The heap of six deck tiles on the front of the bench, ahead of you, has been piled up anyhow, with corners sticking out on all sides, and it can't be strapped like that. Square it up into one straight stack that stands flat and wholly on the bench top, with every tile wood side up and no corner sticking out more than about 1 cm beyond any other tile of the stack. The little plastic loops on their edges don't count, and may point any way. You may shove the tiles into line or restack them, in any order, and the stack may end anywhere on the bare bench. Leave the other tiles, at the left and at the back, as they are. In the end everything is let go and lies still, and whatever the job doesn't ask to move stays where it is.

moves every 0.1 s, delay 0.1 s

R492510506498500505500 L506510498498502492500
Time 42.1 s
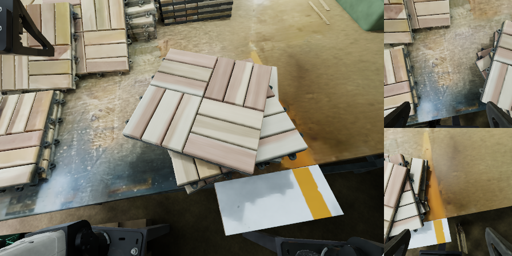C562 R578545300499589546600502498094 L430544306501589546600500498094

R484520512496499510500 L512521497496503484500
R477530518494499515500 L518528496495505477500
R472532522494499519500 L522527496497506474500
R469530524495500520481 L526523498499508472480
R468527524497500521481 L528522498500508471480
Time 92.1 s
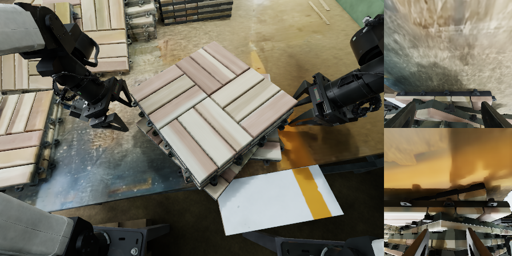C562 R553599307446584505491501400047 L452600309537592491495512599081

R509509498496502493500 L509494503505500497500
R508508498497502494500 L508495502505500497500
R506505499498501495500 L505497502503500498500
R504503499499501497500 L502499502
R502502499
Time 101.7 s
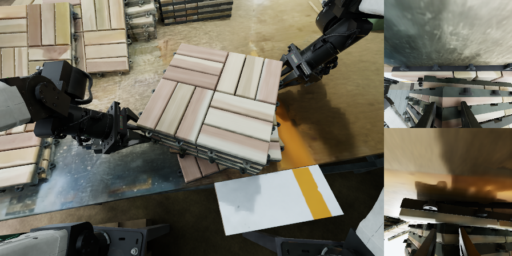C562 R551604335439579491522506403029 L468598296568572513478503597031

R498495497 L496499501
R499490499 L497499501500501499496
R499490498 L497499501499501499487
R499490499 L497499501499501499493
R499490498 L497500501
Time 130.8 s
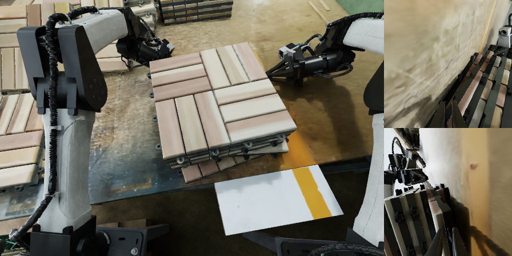C562 R549607349407536508535593489013 L485608354581557490558419508009

R497500500
R497500500
R497500500 L501499496498500500500
R497500500 L502498492496500500500
R497500500 L502499487493500500500
R497500500 L502499483490501501500
R495500499 L503500477487501502500
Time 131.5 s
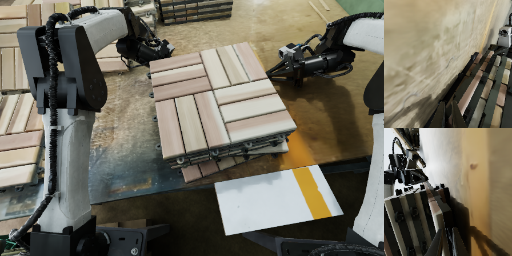C562 R549607349407536508535593489013 L485608354581557490558419509009

R492499499499499501500 L504502471483501502500
R489499498499498502500 L505503463478502503500
R486498498499497502500 L506504455474503504500
R482498497498497502500 L503501453474502504500
R478497497498496502500 L500498450475502503500
R476498497498496502500 L496495446476501503500
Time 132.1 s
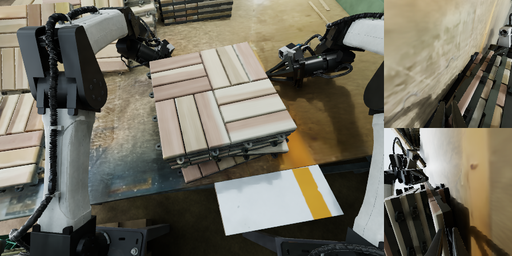C562 R549607349407536508535593489013 L485608353581557490558419508009

R474498498498496502500 L494492444476501503500
R474498498497496502500 L495492445477501503500
R500500500500500500500 L500500500500500500500
R500500500 L500500500
hold
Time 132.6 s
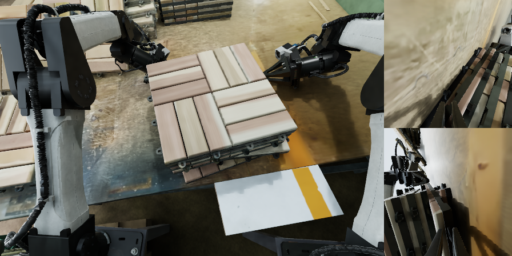C562 R547607349407535507534593490013 L482608351581558491558420511009

L502501496
L501501497
L502502497
L502502497
R499500500 L504501495499500498500
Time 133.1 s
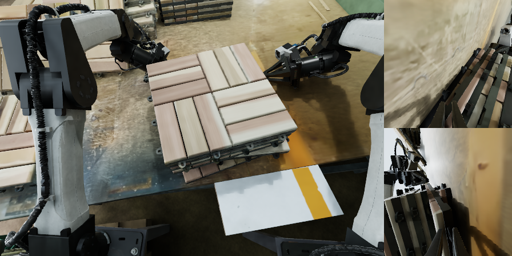C562 R547607349407535507534593490013 L482608350581558490558420512009

L507501492499499497500
L509502487496499498500
L510498483494500499500
R498500499 L510496476490501500500
R496499499499499501500 L510496470486502501500
R493499498 L511496464483503501500
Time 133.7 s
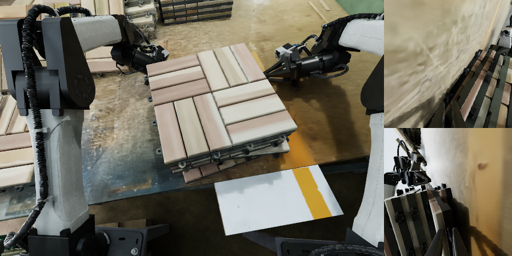C562 R547607349406534507533594490013 L482610350582556492557419514009

R490498498 L511497459479504501500
R484498497498497501500 L508496454478504501500
R478498497498496501500 L506495450478503501500
R476498497498495501500 L503494447478503501500
R476497497498495501500 L500492445478502501500
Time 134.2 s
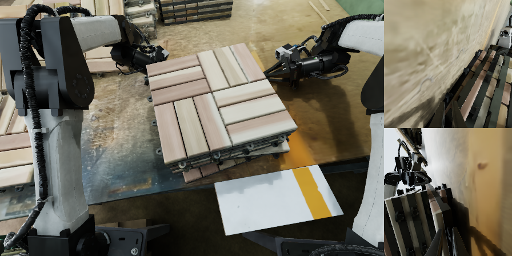C562 R546607349406534507533594490013 L481610349583556492556419515010

R475498497497496501500 L499492445478503501500
R475498498497496501500 L500491446480503501500
R476498498497496501500 L500490448481503501500
R478497498497496501500 L500490449482503501500
R477498499497497501500 L502490452483503501500
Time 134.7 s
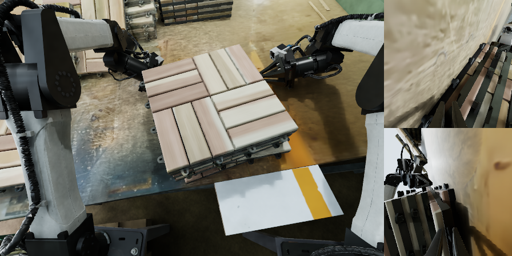C562 R542607349406534504533594491013 L477610343583556492556420520010

R476498499497497501500 L502490454483503501500
R474499499497497501500 L502489454483503500500
R474499499497497501500 L502489455484502500500
R472498499498496501500 L501489455484502499500
R472497499499496501500 L501490455484502500500
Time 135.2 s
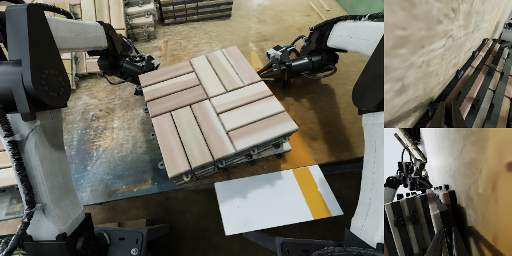C562 R539608349406533503533594489013 L475610339582556492556420521010

R473497499499496501500 L502490457484502499500
R468496499498495501500 L501490456483502499500
R472496499498496501500 L501490456482502499500
R474496499499496501500 L501490458483502500500
R473496499499496501500 L502490458484502500500
